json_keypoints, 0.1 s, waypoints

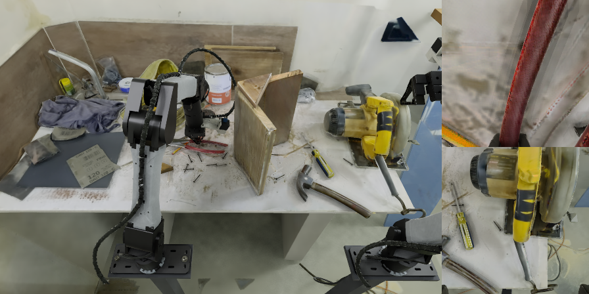R 275 -354 313, 48 1 -88, 1 -100 0, 93. L 405 214 23, 0 -4 -100, -100 -3 0, 13. Camera -215 119 724, 64 2 -77, 1 -100 -1
{"right": {"points": [216.8, -355.0, 418.2, 274.1, -297.7, 313.1, 275.1, -410.9, 312.9]}, "left": {"points": [405.9, 219.4, 143.1, 388.9, 213.9, 23.3, 422.0, 214.9, 23.2]}}

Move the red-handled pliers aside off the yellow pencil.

{"right": {"points": [216.7, -355.0, 418.2, 274.0, -297.6, 313.2, 275.0, -410.8, 312.9]}, "left": {"points": [388.6, 222.9, 175.1, 380.6, 219.1, 55.0, 400.4, 222.3, 55.2]}}
